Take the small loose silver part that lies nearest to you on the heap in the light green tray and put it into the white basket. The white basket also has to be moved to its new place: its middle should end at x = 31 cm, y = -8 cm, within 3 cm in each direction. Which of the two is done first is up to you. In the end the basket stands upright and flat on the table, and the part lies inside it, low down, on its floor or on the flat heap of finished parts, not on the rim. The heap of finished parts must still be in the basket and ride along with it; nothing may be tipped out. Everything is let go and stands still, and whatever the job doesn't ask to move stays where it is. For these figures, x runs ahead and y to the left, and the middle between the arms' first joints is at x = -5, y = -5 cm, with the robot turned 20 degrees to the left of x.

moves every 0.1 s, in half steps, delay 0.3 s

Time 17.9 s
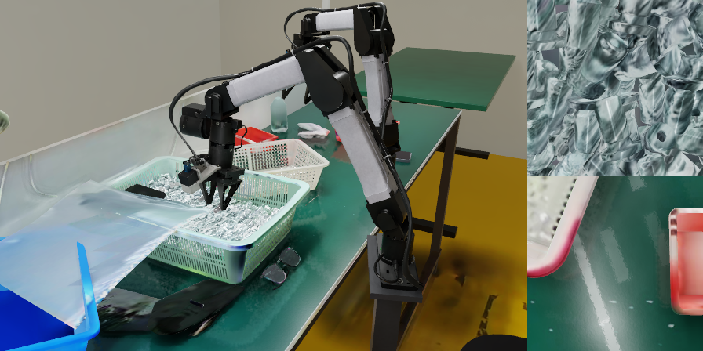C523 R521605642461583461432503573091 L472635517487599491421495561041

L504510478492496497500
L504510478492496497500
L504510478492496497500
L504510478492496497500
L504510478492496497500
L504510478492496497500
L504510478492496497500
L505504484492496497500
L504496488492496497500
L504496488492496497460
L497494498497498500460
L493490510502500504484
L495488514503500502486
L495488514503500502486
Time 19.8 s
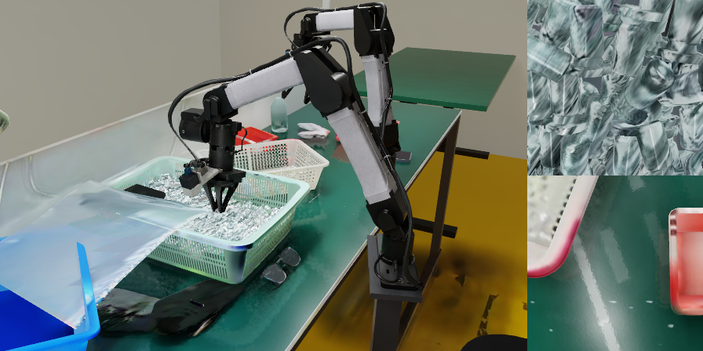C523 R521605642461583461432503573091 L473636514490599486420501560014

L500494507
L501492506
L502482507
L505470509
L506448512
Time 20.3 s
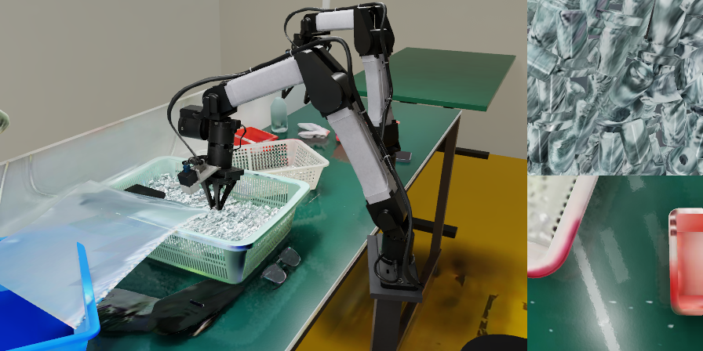C523 R521605642461583461432503573091 L472635514489598486420499559014

L506430515
L505416519501500506490
L504410521502500507490
L504422518502500507490
L501436511501500506490
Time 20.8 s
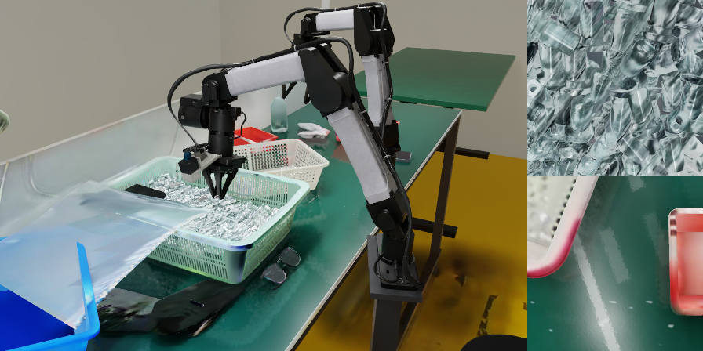C523 R521605642461583461432503573091 L474627515491599485420501559014

L502460507
L499480504
L500496503
hold
hold
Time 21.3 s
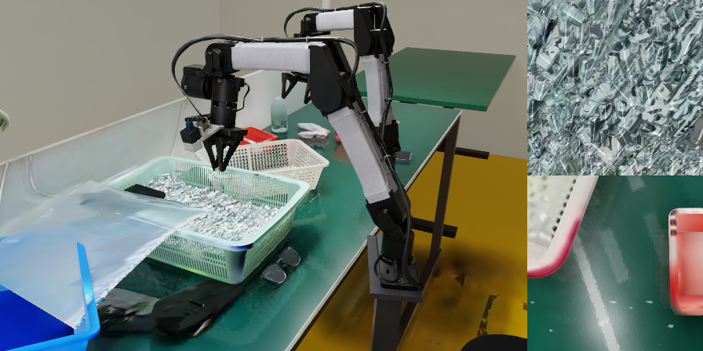C523 R521605642461583461432503573091 L474612518488598487419498559014

hold
hold
hold
hold
hold
hold
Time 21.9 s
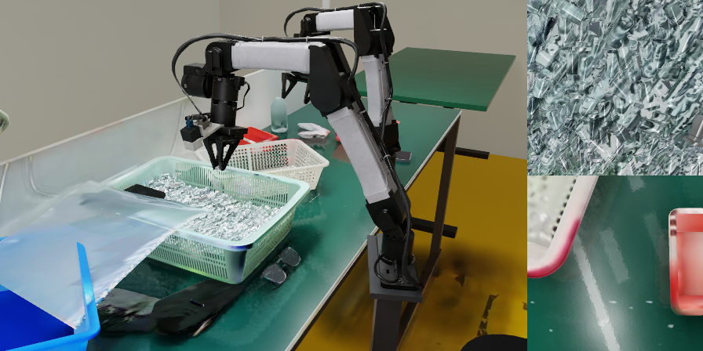C523 R521605642461583461432503573091 L474612518488598486419498559014

L501500506
L500500510499502502490
L502502537499512504490
L504500561498520506490
L507500599496540512490
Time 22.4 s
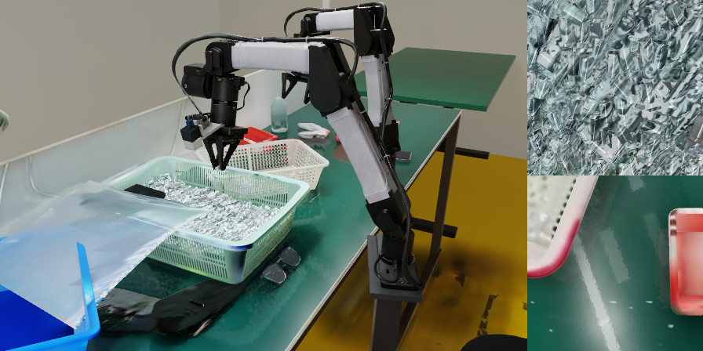C523 R521605642461583461432503573091 L474612519488598486420499560014

L507500626493556515490
L508500644490576520490
L506500650489588521490
L505500648485594523490
L502500645483598525490
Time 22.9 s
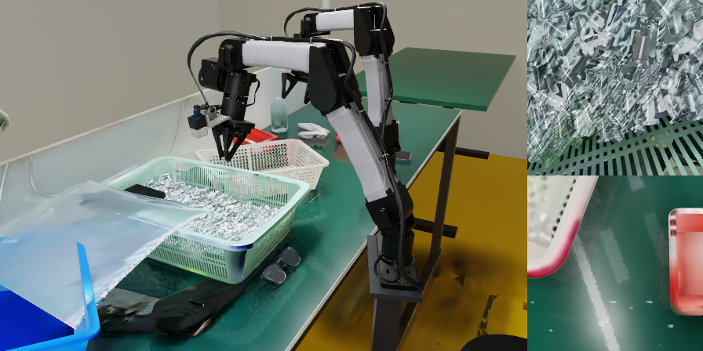C523 R521605642461583461432503573091 L477612537478597488435495576014

L497530636482592524490
L492560625480588523490
L484604581479564514490
L482642537478544506490
L484654501478524499490
